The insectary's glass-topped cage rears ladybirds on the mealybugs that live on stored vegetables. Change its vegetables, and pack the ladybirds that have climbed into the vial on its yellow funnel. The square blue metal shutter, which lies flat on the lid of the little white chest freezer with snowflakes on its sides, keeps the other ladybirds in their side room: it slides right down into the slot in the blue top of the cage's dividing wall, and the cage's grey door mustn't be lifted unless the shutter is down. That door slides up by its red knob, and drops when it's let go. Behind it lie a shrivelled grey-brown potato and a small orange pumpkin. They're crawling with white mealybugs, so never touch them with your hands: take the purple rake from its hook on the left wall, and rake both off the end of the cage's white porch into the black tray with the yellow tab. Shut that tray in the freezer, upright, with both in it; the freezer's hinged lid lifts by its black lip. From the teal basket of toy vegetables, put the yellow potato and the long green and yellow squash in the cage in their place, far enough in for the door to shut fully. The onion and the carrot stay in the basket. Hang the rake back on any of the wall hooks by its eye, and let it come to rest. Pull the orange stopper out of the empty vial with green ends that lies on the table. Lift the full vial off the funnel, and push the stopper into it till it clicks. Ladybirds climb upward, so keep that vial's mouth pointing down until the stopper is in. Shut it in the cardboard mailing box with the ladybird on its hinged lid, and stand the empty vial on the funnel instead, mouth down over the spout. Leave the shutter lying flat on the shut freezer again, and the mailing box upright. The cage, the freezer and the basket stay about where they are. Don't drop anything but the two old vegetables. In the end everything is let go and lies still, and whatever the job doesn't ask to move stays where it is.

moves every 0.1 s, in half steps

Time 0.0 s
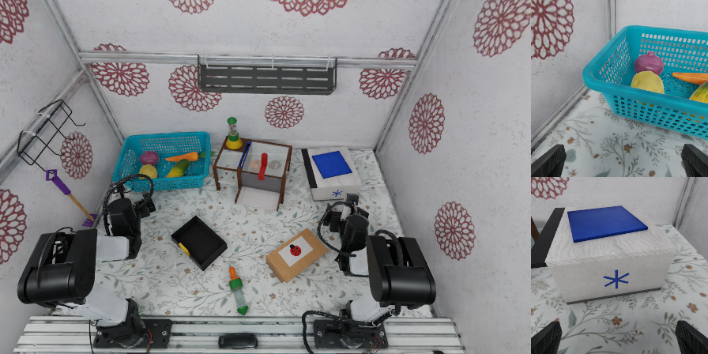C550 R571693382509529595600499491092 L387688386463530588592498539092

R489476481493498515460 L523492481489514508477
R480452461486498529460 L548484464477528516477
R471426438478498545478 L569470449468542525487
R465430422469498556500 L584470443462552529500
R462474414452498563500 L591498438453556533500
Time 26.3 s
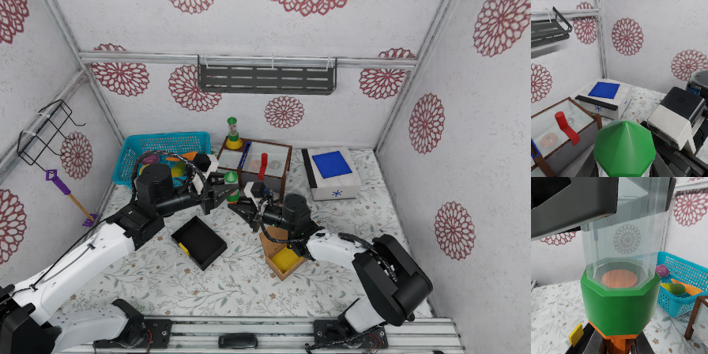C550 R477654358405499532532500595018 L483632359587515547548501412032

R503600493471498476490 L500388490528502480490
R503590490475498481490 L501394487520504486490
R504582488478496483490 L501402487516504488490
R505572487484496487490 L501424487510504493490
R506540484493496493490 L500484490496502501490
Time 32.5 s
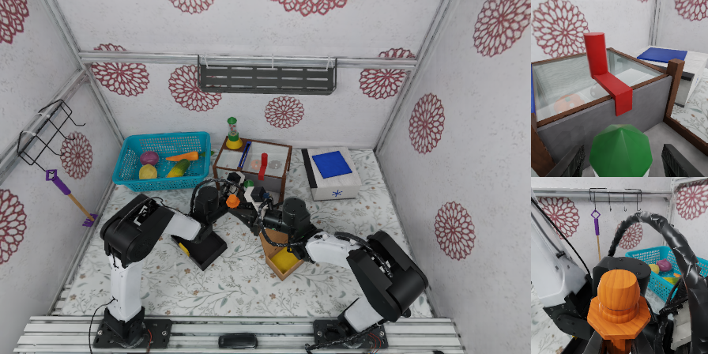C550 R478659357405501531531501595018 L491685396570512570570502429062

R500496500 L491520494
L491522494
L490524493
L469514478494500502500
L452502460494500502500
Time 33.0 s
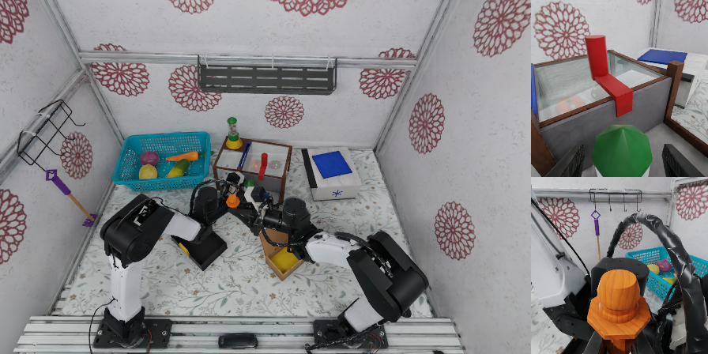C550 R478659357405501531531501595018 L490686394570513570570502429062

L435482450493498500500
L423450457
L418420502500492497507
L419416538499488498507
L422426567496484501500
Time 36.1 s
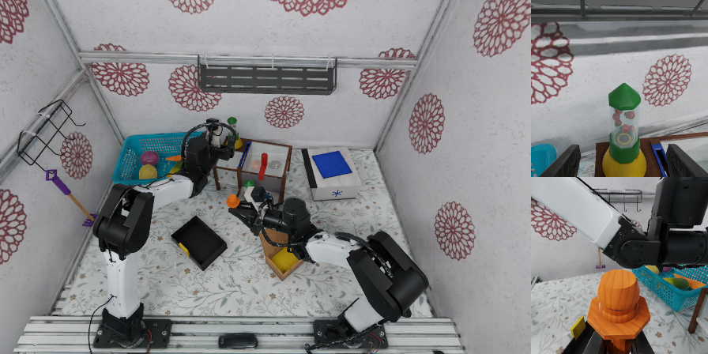C550 R478659357405501531531501595018 L469657434532506595595501468069

L524536559491482501500
L514526551493484500500
L510530545491488501500
L503534539491492501500
L502526545494494502500
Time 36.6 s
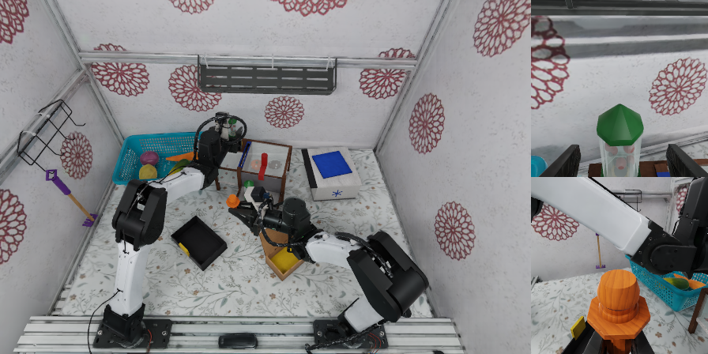C550 R478659357405501531531501595018 L473657444526505597597500474069

L502532540492496503500
L498534526490498502460
L498532511491498501460
L497528502492500503466
L498528501494500502485
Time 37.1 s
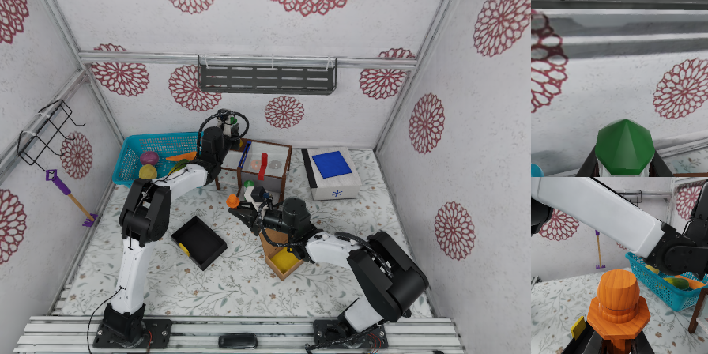C550 R478659357405501531531501595018 L474658448524506597597500476032

L497526502494500502486
L498526501494502502486
L498526501494502502486
L500502500
L500476497
L500458497
L498438497
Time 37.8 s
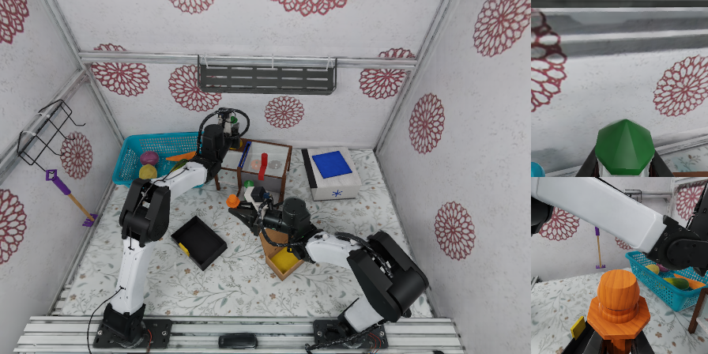C550 R478659357405501531531501595018 L474657448524510597597501476032

L498416494
L497396492
L502390464505508497490
L502390437503516498490
L505404411505522497490
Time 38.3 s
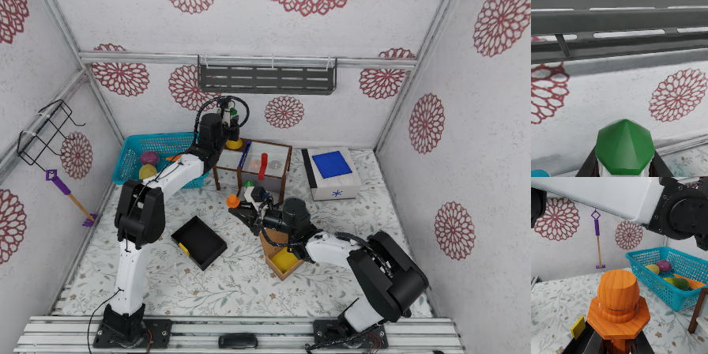C550 R478659357405501531531501595018 L474646445527512596596501473032

L505418399505526497490
L509438395507530495490
L514454419507526495490
L517456420508526497490
L518454414509528496490
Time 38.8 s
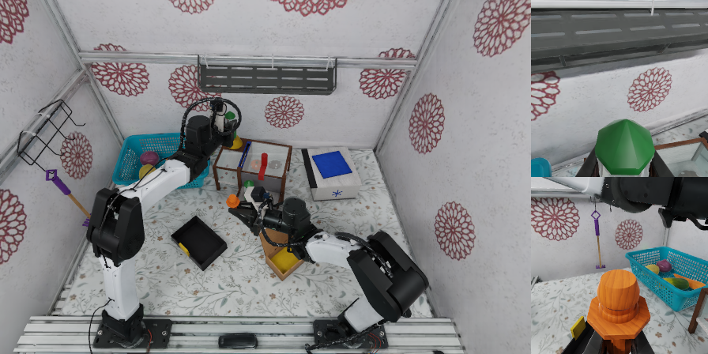C550 R478659357405501531531501595018 L475641430539514591592500460032

L516450398509530496490
L513442415512526496490
L512436413514526495490
L514446409512528496490
L512462396506530498490
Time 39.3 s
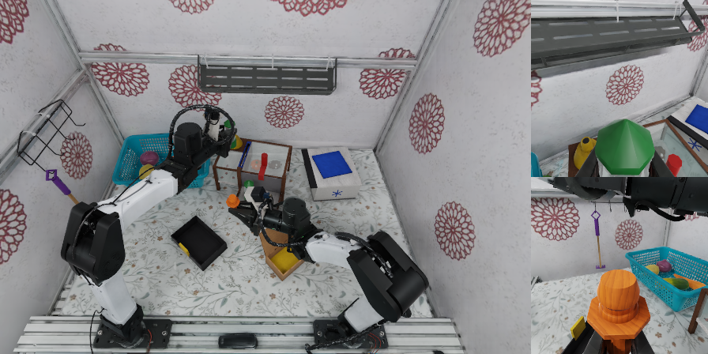C550 R478658357405501531531501595018 L476637416551513585586499449032

L512466416506526498490
L513464415506526498490
L513472410504528499490
L513480398503530500490
L512482413503526500490
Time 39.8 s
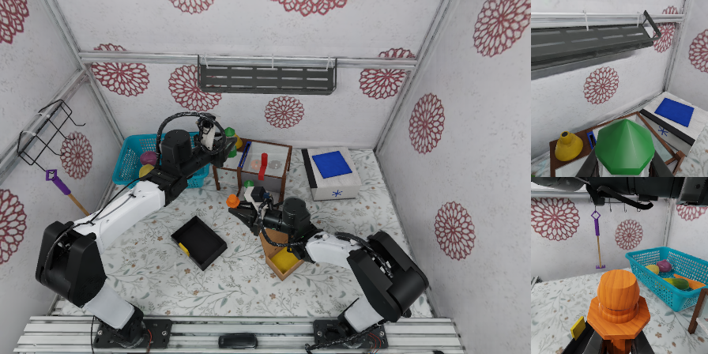C550 R478658357405501531531501595018 L478631399564511576577498436032

L511478411504526502490
L510482410503526500490
L511488397501530502490
L510490414501526502490
L509486413501526502490
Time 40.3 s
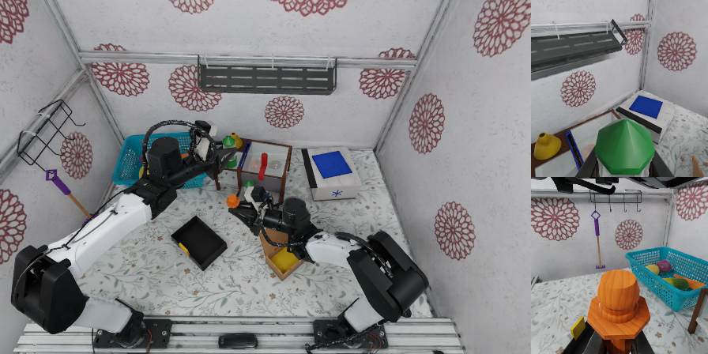C550 R478658357405501531531501595018 L480626384574509566567498426032

L510492410500526503490
L509496398498530504490
L508498418500524503490
L507496424501524502490
L506502429500522503490
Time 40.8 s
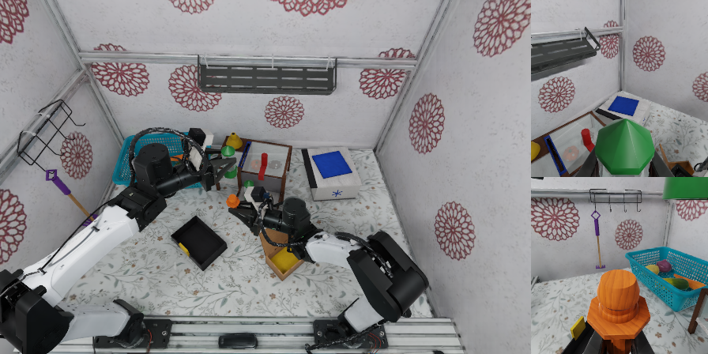C550 R478658357405501531531501595018 L481622370582509556556499417032

L508506431498520504490
L505502435500518503490
L504504453500514503490
L502514462500512503490
L501522467500512503490
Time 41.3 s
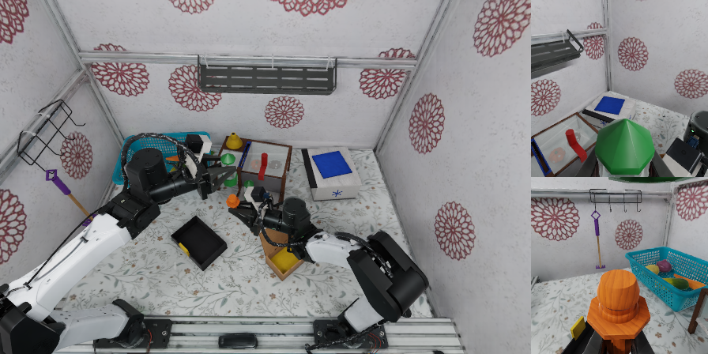C550 R478658357405501531531501595018 L482620362586509550550499413032

L502524464500510503490
L502518464501510502490
L501512467503510500490
L499516478503508500490
L500522486
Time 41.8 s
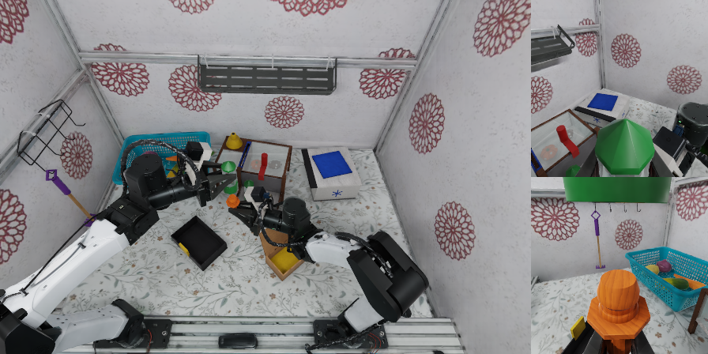C550 R478658357405501531531501595018 L482622358588510546547498412032

L499522488504504499490
L498514490506504498490
L498504490508504497490
L498494490508504497490
L498492490508502497490
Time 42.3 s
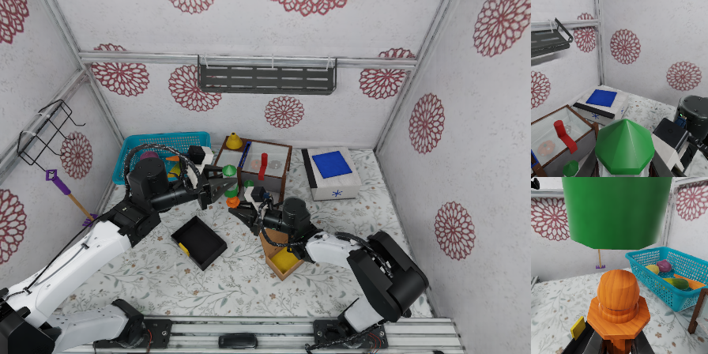C550 R478658357405501531531501595018 L482625358588511546546497411032

L498494490508502497490
L498494490506502498490
L498496490506502498490
L499498491506502498490
L499498491506502498490
L499496491506502498490
L499496491506502498490
L499498491506502498490
L499496491506502498490
L499498491506502498490
L499504491506502498490
L499510491506502498490
L500516490506502498490
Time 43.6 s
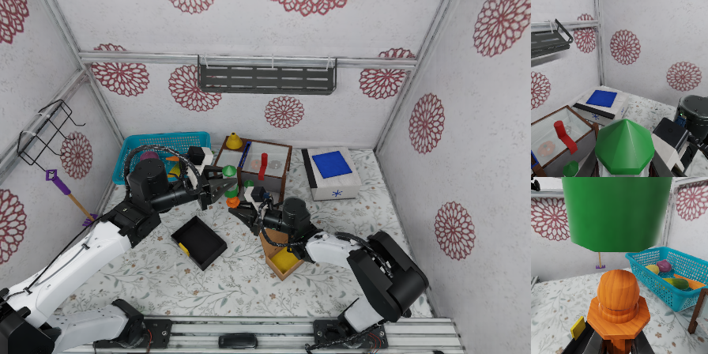C550 R478658357405501531531501595018 L483626358588510546546498411032

L500512490506502498490
L500510493506502498490
L498508494508502497490
L498508494508502497490
L498506494506502498490
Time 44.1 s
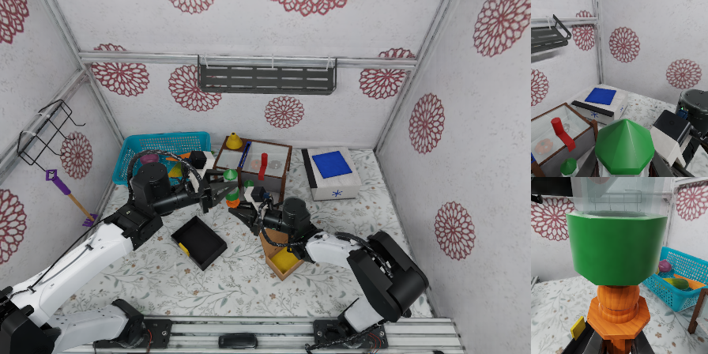C550 R478658357405501531531501595018 L483629358588510545546497411032

L498500494506502498490
L498498494506502498490
L498500494506502498490
L498500494506502498490
L498500494
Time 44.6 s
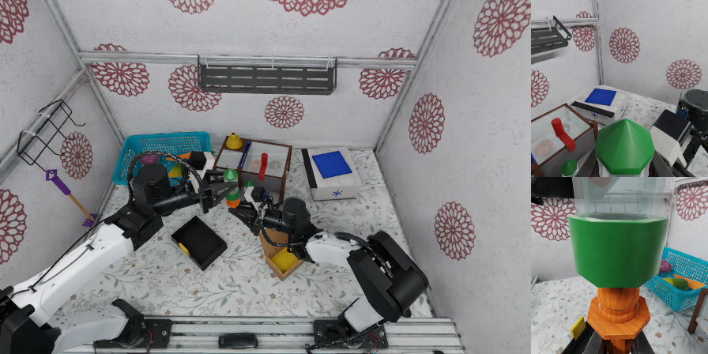C550 R478658357405501531531501595018 L483629358589510546546498411032

L498498494
L498500494
L498500494
L498500494
L498498494
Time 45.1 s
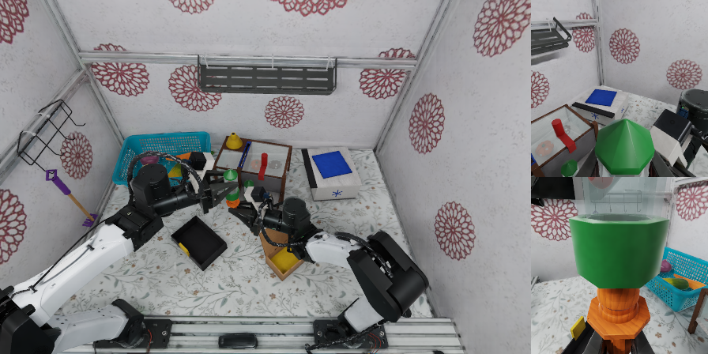C550 R478658357405501531531501595018 L483629358589509546546499411032

L498498494
L498498494
L499500496
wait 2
L499508498
L499516498
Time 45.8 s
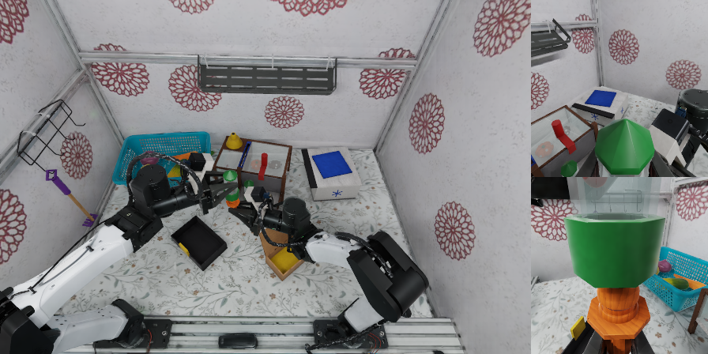C550 R478658357405501531531501595018 L483630358589509545545499411032

L499522498
L502524499
L502522499
L500526500
R501484502505500504490 L500542500495500503490
